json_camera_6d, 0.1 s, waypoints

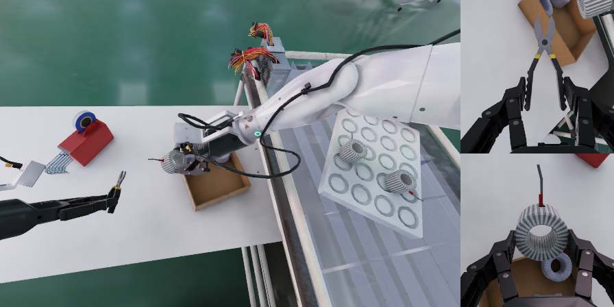R -150 20 575, -75 30 59, -12 -94 32, 62. L -316 122 526, 60 -1 80, 80 1 -60, 46. Camera 717, 15 -47 -87
{"right": {"position": [-0.150, 0.020, 0.575], "rotation": [-0.647, -0.167, -0.744, -0.123, -0.940, 0.318], "gripper": 0.062}, "left": {"position": [-0.316, 0.122, 0.526], "rotation": [0.005, -1.000, -0.013, 0.801, 0.012, -0.598], "gripper": 0.046}}

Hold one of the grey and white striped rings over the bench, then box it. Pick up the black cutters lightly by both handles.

{"right": {"position": [-0.162, 0.026, 0.576], "rotation": [-0.632, -0.203, -0.748, -0.106, -0.933, 0.343], "gripper": 0.045}, "left": {"position": [-0.316, 0.122, 0.526], "rotation": [0.011, -1.000, -0.012, 0.808, 0.016, -0.589], "gripper": 0.043}}
